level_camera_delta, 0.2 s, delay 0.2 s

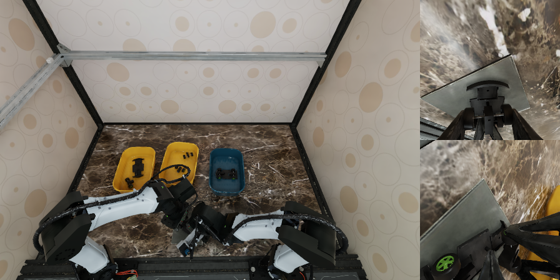R -70 834 261, -64 74 23, -58 -66 48, 0. L -99 822 280, 19 98 1, 45 -10 89, 51. Camera 866, 1 76 65, 100 -2 0

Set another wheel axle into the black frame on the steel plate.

R500515501499501500500 L496507504501502499496
